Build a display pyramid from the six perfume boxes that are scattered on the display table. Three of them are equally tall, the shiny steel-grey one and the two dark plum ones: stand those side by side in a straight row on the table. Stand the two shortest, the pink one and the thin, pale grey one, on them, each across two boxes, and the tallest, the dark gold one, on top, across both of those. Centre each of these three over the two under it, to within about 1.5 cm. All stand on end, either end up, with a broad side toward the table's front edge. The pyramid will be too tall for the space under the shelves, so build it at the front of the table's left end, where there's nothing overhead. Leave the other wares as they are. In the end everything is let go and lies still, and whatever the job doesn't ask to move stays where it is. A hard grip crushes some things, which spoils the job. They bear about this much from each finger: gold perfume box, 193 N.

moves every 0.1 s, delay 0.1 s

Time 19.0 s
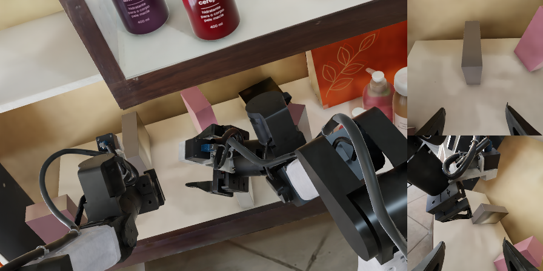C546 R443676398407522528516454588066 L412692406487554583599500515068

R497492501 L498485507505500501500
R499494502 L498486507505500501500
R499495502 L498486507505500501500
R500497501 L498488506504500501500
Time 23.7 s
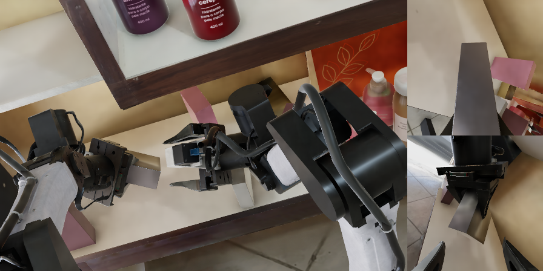C546 R434676400402517514502444583066 L416682404521577560538437567030

R498501500 L504466490493481474490
R499501500 L502470493495484480490
L502477497498488486490
L501482500499492490490
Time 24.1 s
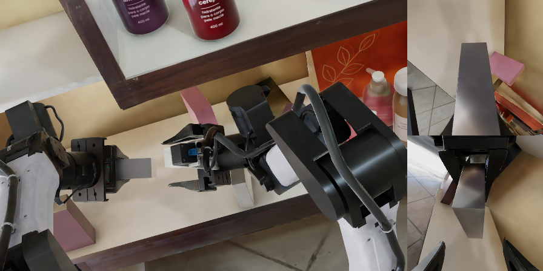C546 R434676400403518514502444583066 L417674398527579555509441580030

L501495500499496493490
L500505499498499495490
L500506499498500496490
L501506499498501497490
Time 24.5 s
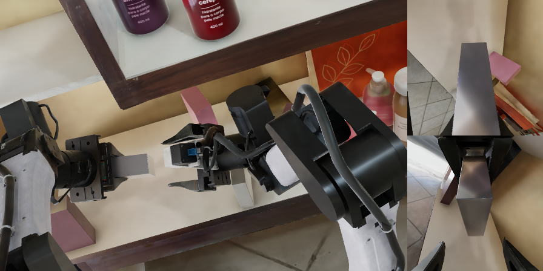C546 R434676400403518515502444583066 L416672397528579554503443582030

L502506500499501497490
L502505501499501497490
L502505501499501497490
L502505501499501497490
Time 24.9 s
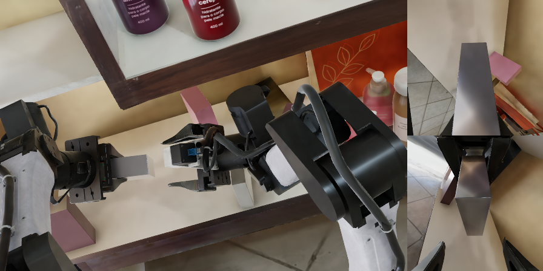C546 R434676400403518515502444583066 L416673397528579554503443582030

L502505501
L502504500
L501503500
L500502500
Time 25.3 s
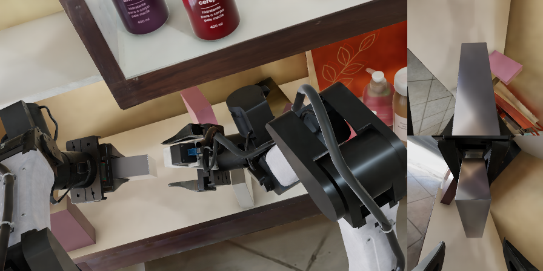C546 R434676400403518515502444583066 L417673397530579553502443582030

L500503500
L500502500
hold
hold
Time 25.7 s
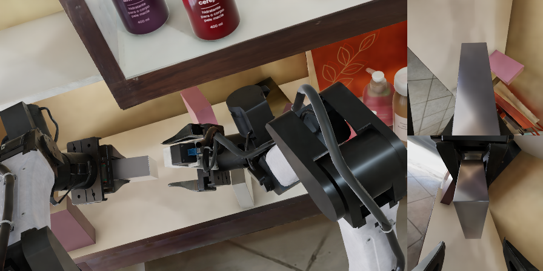C546 R434676400403518515502444583066 L417674397531579553502444583030

hold
R495509504498502498500
R489516508496504497500
R479520509496504497500
R471519510496503497500
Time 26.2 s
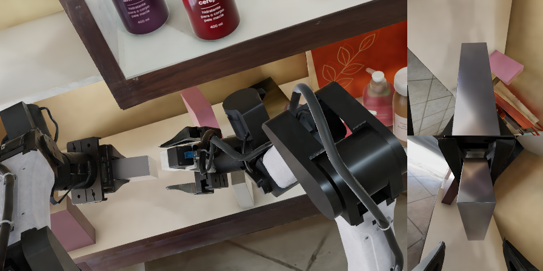C546 R431678400403519514502445584066 L417674397531579553502444583030

R468515509498502498500
R468512508
R476511507499501499500
R483510506
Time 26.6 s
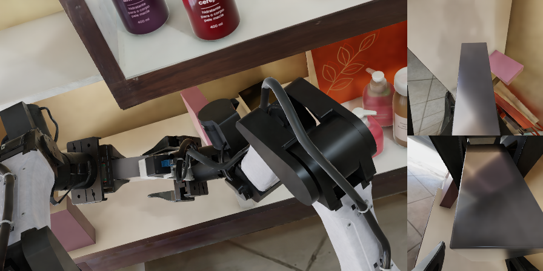C546 R421683400403521513500446584066 L417674397531579553502444583030

R490496506500501501500
R492483505503501503500
R495484505502501503500
R497487505502501502500
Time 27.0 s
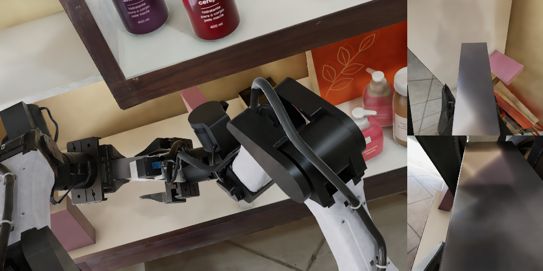C546 R418683401403520513500446584066 L417674397531579553502444583030

R498488504502501502500
R498488504502501502500
R498489504502501502500
R498489504502501502500
R499490503
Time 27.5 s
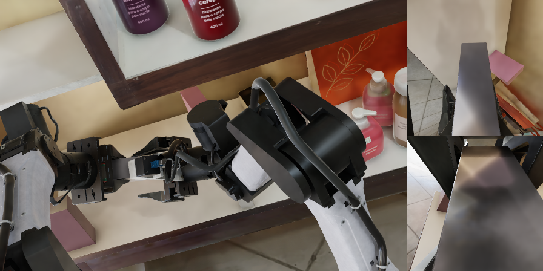C546 R418682401403520513501446584066 L417674397531579553502444583030

R499494502
R500497501
hold
hold
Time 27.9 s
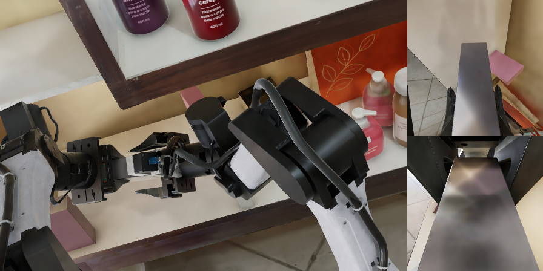C546 R417680402403518514502445583066 L417674397531579553502444583030

hold
R500500500500500500460
R500500500500500500460
R500500500500500500460
R500501500500500500469
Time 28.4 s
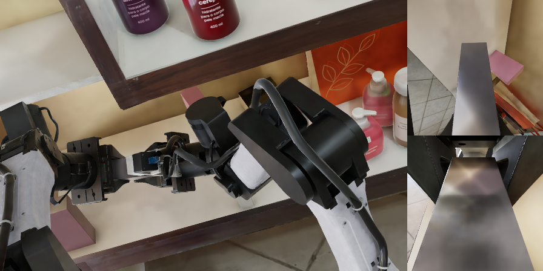C546 R417679402403518515502444583029 L417674397531579553502444583030

R500501500500500500473
R500501500500500500473
R500501500500500500473
L500500500500500500538
L500500500500500500538
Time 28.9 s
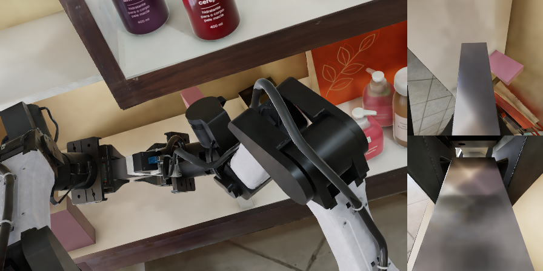C546 R417679402403518515502444583027 L417674397531579553502444583034

L500500499500500500530
hold
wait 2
L497490497502501502500
L493480495503502504500
